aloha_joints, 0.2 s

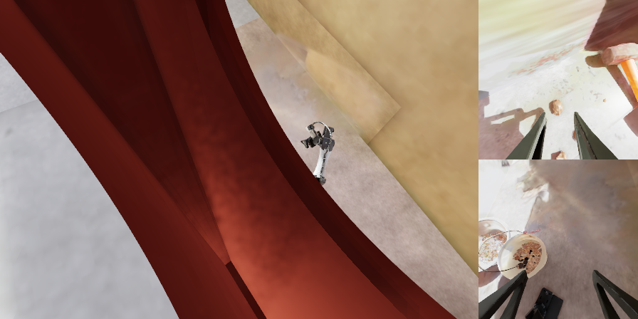R joints -115 70 103 -90 -34 -40, -7 -420 382, 32 -65 -69, -90 -43 -1, 93. L joints 4 106 92 -30 7 6, 518 196 208, 71 -7 -70, -9 -100 2, 41. Camera 608 384 1904, -7 -43 -90, -99 17 0
[0.075, 1.859, 1.602, -0.524, 0.122, 0.101, 0.44, -2.000, 1.227, 1.806, -1.568, -0.595, -0.691, 1.00]

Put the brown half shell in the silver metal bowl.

[0.082, 1.854, 1.601, -0.516, 0.117, 0.093, 0.44, -2.000, 1.227, 1.806, -1.568, -0.595, -0.691, 1.00]
